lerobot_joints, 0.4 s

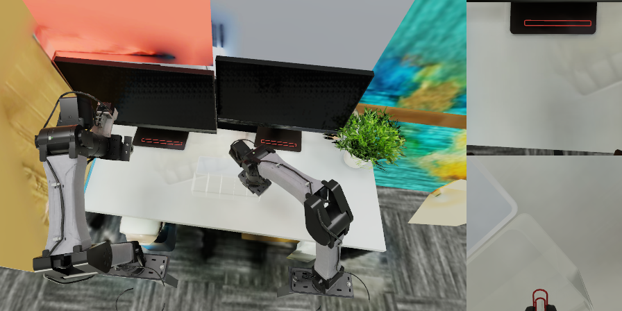R joints 43 112 89 -65 9 84, 290 -70 71, 11 -8 -99, -66 -75 -1, 8. L joints 13 76 99 -84 6 12, 274 359 305, 48 2 -88, 0 -100 -2, 91. Camera -107 -3 966, 51 2 -86, 8 -100 2
{"right_j1.pos": 42.7, "right_j2.pos": 112.4, "right_j3.pos": 89.1, "right_j4.pos": -64.7, "right_j5.pos": 8.6, "right_j6.pos": 83.9, "right_grip.pos": 9, "left_j1.pos": 13.2, "left_j2.pos": 76.1, "left_j3.pos": 98.9, "left_j4.pos": -83.8, "left_j5.pos": 6.1, "left_j6.pos": 12.0, "left_grip.pos": 99}

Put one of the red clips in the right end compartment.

{"right_j1.pos": 44.7, "right_j2.pos": 109.8, "right_j3.pos": 87.7, "right_j4.pos": -65.2, "right_j5.pos": 12.4, "right_j6.pos": 90.2, "right_grip.pos": 3, "left_j1.pos": 13.2, "left_j2.pos": 76.1, "left_j3.pos": 98.9, "left_j4.pos": -83.8, "left_j5.pos": 6.1, "left_j6.pos": 12.0, "left_grip.pos": 100}
